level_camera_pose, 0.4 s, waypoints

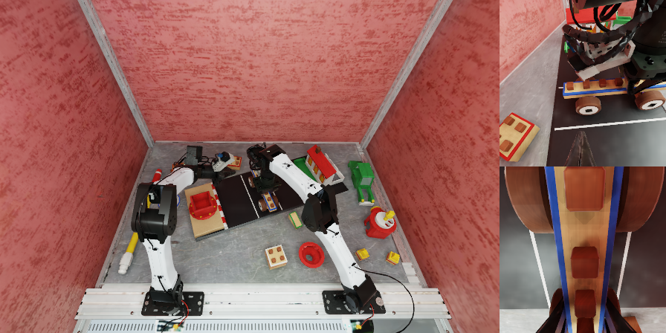R 77 824 522, 0 100 1, 94 0 34, 31. L -63 758 579, 87 41 28, 29 5 -96, 0. Camera 886, 1 78 63, 100 -1 0
R519706380500600501594500534031 L484690395587541528529505404000

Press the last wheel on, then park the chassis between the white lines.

R519706380499600502594501534046 L484690395587541527528504404000
